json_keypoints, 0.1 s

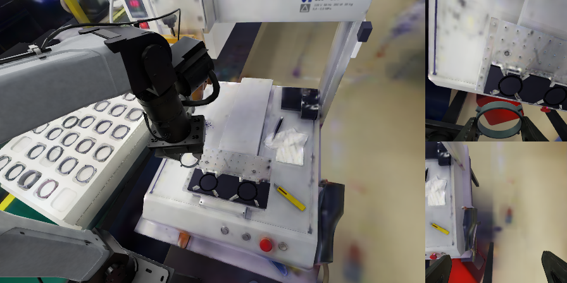R 274 -294 320, 48 0 -88, 2 -100 0, 92. L 247 164 154, 2 -1 -100, 30 -95 2, 46. Camera 58 -17 522, 51 31 -80, 32 -93 -15
{"right": {"points": [216.4, -294.4, 425.7, 272.8, -237.7, 320.1, 274.6, -349.9, 320.5]}, "left": {"points": [244.1, 164.8, 274.0, 256.5, 132.2, 154.6, 236.6, 195.0, 153.6]}}

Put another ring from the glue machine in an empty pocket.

{"right": {"points": [216.4, -294.3, 425.9, 272.9, -237.7, 320.3, 274.7, -349.9, 320.7]}, "left": {"points": [221.0, 202.9, 272.6, 233.0, 176.6, 152.5, 206.1, 229.0, 152.7]}}
